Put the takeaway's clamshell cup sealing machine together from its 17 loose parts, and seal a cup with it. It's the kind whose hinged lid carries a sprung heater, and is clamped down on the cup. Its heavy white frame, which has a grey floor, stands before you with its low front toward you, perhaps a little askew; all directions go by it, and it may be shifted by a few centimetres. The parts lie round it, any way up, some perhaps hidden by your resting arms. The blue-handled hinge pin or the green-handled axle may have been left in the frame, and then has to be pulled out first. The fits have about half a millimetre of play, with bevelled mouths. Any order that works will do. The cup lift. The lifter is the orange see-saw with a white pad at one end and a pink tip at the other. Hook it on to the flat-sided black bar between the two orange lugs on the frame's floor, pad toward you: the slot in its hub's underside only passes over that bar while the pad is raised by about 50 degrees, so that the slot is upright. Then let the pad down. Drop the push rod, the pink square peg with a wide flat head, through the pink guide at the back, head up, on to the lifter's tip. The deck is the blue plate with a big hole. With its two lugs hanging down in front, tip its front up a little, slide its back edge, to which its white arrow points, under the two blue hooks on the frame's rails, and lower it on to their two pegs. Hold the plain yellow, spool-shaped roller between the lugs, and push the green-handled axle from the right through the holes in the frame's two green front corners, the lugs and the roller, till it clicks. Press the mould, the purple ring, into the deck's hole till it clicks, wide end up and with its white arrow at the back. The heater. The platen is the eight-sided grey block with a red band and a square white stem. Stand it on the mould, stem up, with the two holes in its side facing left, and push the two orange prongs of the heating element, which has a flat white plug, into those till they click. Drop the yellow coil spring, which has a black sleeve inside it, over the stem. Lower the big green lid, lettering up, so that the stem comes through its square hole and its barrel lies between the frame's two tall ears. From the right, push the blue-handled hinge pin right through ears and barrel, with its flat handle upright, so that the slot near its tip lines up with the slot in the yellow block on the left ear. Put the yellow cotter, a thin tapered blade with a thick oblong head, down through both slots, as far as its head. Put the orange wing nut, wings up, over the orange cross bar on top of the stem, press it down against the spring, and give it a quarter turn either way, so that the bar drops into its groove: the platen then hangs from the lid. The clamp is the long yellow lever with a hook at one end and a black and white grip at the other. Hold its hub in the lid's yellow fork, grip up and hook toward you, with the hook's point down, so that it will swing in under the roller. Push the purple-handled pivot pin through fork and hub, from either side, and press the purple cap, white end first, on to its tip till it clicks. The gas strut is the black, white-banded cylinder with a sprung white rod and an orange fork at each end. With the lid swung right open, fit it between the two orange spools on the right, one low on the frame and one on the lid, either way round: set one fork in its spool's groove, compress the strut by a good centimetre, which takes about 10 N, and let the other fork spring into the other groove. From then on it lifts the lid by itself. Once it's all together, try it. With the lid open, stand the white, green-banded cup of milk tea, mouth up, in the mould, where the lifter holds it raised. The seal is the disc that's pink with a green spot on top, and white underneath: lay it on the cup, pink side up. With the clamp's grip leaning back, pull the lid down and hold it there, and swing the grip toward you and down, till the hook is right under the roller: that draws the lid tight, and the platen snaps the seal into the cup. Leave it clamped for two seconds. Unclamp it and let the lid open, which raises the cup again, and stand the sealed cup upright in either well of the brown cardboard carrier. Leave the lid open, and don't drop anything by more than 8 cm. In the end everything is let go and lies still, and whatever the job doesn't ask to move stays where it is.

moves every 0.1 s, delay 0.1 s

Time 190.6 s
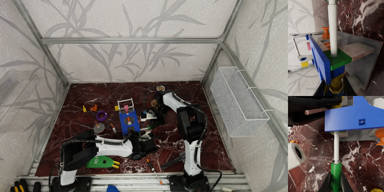C551 R510707355457584467475524594017 L480705348477550583512587452025

R495499498500500501490 L502492491
R495499498 L502491492
R495498499 L502490492
R496498499 L502490492
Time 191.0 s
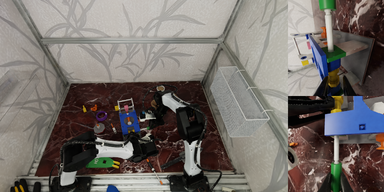C551 R508707354456583466475524594017 L480705345477550583511586451025

R496498499 L502489492
R495498499 L502489492
R494498498 L501491495
R492498498 L500492497
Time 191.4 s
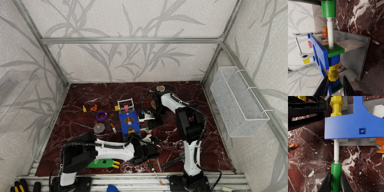C551 R507707354456583466475524594016 L481703342477550583511586451025

R493498498 L499494499
R493498498 L500494500
R493498498 L501493500
R494498498 L501494500
